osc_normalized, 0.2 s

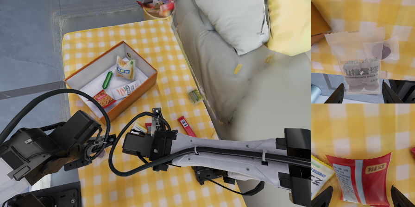R 154 -98 28, 32 -15 -93, -10 -99 13, 91. L 158 162 75, 12 2 -99, -99 -9 -12, 55. Camera 90 -17 612, 32 -15 -93, -19 -98 9

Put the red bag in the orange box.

[0.017, -0.007, -0.041, 0.000, 0.000, 0.000, -1.00, 0.000, 0.000, 0.000, 0.000, 0.000, 0.000, -0.11]
